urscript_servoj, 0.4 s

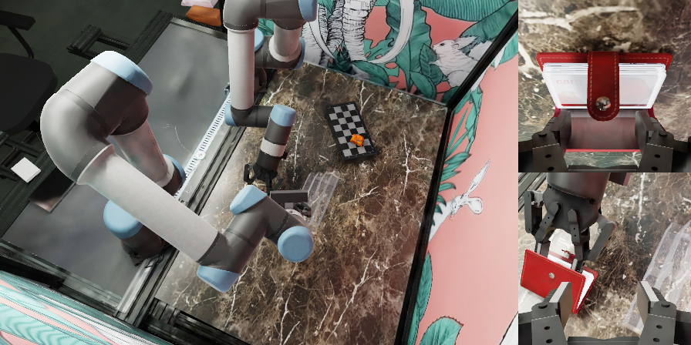R joints -244 -89 116 -92 -58 -131, 379 -138 183, -31 56 -77, 88 48 0, 49. L joints -189 -63 137 -205 -104 -164, 272 -90 53, 2 -68 -73, 100 3 0, 50. Camera 488 -523 1135, -20 42 -89, 90 44 0
servoj([-4.2617, -1.5603, 2.0237, -1.5970, -1.0049, -2.2826]) # right
rq_move(107) # right
servoj([-3.2933, -1.0943, 2.3956, -3.5850, -1.8129, -2.8704]) # left
rq_move(106) # left

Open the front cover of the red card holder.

servoj([-3.3380, -1.1480, 2.2768, -3.3015, -1.7554, -2.8821]) # left
